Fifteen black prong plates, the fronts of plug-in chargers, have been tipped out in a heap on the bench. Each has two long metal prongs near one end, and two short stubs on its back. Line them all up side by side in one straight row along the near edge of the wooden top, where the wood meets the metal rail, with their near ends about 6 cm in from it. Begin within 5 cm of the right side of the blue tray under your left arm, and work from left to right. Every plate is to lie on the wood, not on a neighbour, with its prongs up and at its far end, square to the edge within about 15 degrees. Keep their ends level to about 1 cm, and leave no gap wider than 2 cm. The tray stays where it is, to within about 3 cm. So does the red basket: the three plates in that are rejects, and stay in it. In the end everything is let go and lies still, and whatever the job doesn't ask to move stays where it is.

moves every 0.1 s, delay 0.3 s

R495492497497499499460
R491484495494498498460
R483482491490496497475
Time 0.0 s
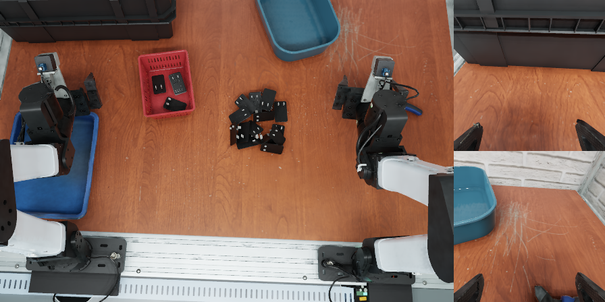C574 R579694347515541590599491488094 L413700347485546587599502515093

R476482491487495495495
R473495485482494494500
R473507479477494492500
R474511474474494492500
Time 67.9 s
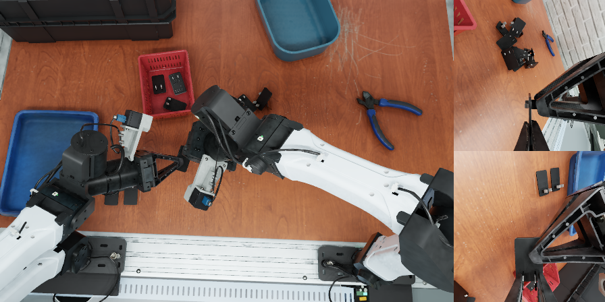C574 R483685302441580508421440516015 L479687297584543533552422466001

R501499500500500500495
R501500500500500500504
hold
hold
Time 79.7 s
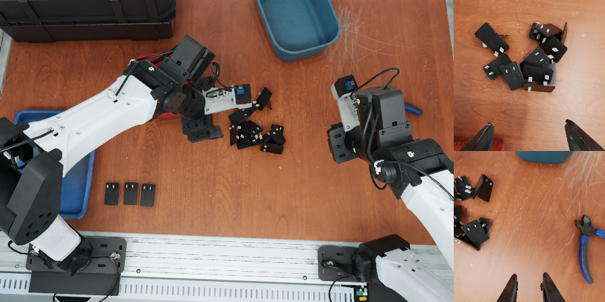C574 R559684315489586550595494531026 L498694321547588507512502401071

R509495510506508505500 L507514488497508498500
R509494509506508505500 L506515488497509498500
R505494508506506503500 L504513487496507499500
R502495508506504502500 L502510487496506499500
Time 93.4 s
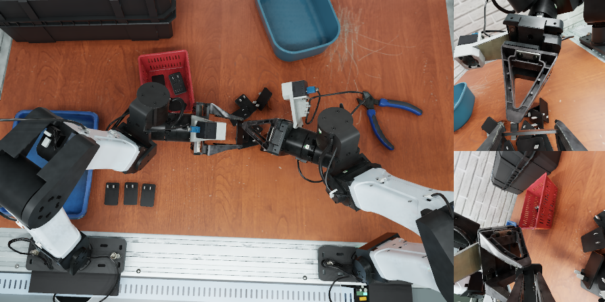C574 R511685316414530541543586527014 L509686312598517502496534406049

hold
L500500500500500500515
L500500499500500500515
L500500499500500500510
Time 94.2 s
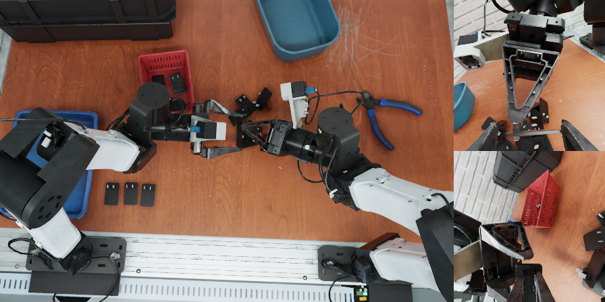C574 R511684315413530540542587527014 L509686312598517502496534406063

L489498499
R503500500 L475494499
R505499500 L464489498
R505499500 L469486497502503499500
R504497491499502496500 L472488495500502501500
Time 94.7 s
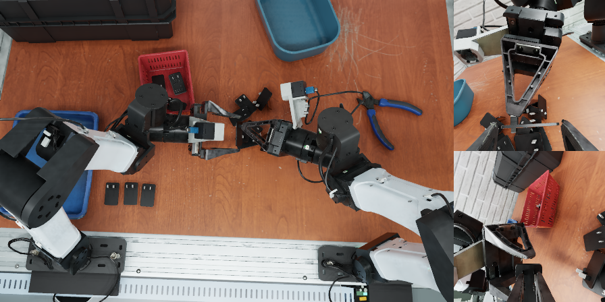C574 R511684315413530540542586528014 L507688312598519503497532405063

R502497482499502492500 L473493492496501503500
R493500478498505485500 L472496493491498506494
R484509477496507480500 L473498495488495508494
R479520481493510474500 L474501495485493509489
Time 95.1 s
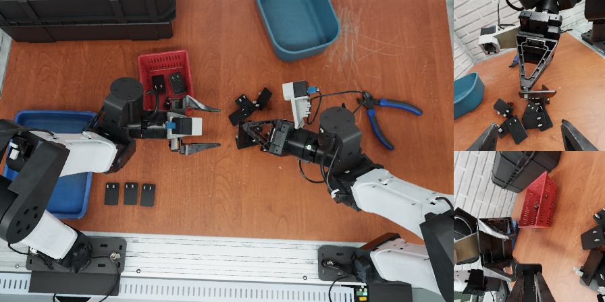C574 R512683315414531540543586527014 L497685314598519507500533406063

R481524487493513471500 L474503497483491510489
R484524490493515470500 L471504501482488511489
R486526490493516469500 L469503504482486512489
R488528490493516468500 L468500506483484512489
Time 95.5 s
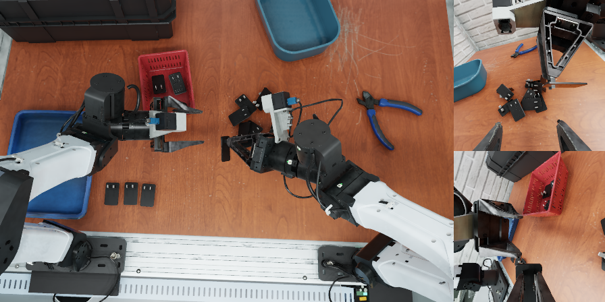C574 R502681305419543539555578529014 L488683313596527512505525403051

R490527488493516468500 L467499506483483512489
R491525488494516469500 L467499505483482511493
R492524487495515469500 L467500505483481510500
R494523487495514469500 L466499504484480510500
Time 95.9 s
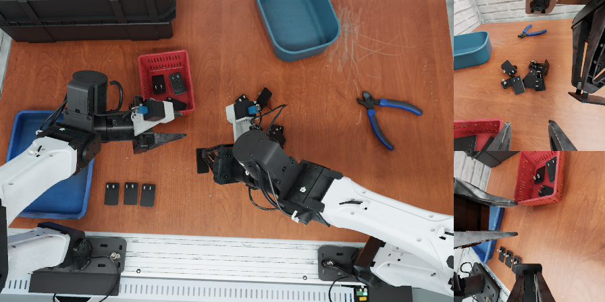C574 R491683300435564541575563521014 L478684315589540521518510402035

R496522486495513469500 L466498505484480509500
R499521486496512470500 L466496506485479508500
R501520486496511470500 L466495506486478508500
R505521486496511471500 L466495505487477508500
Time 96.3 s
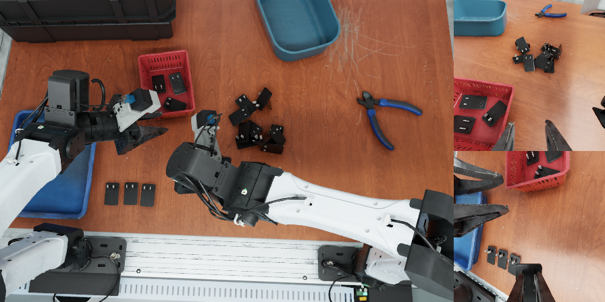C574 R479686295456580540589543513014 L468685316579554530536499407030

R507521487497510471500 L466494506487476507500
R511523488497509473500 L465493507489476507500
R512524489498507474500 L465493507489475506500
R516526492499506480500 L465493507491475506500
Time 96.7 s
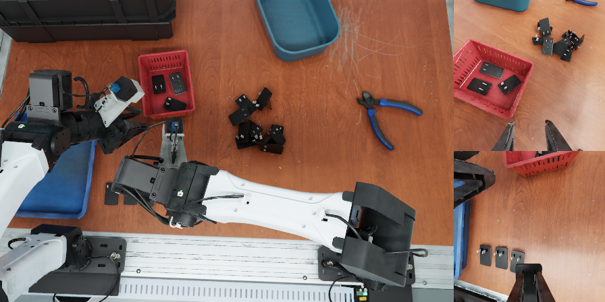C574 R470689290476590537597524505014 L458685318566565538556492417030

R517527494501505485500 L465492507492474506500
R519527497502504488500 L464491508493473506500
R517527499503503491500 L463490508494473505500
R516530500503503491500 L463489509496473505500
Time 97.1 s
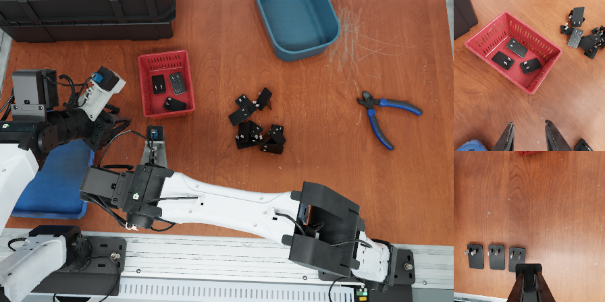C574 R467695287491594533600510501014 L448686319551574544574489434030

R516532501503503491500 L463489509497473505500
R509531501503503492500 L465489509498473505500
R504531501503502493500 L466488509499474505500
R506525501503502493500 L467487509501475504500
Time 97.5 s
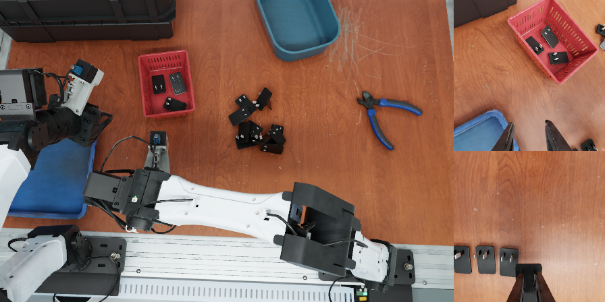C574 R468699286494594533600506500014 L438686321534581549589490456030

R507518501503502494500 L468486509502476504500
R508509501504502495500 L469486509503477504500
R508506502504502495500 L472485510504479504500
R510507502504502495500 L478484510504484503500
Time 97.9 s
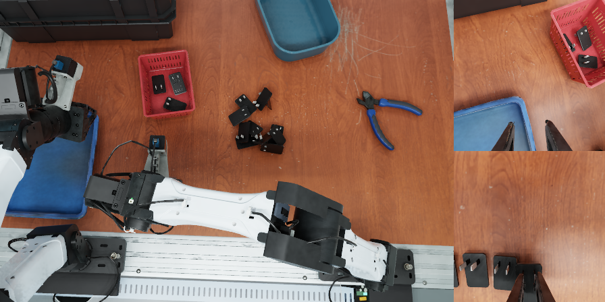C574 R467706286496595532600504500014 L429687322517584551597494478030

R510507502504502495500 L481483511505485502500
R509507501503502495500 L482483511506487502500
R509507500502502495500 L483485511506488502500
R508507500501501496500 L485485511506490502500
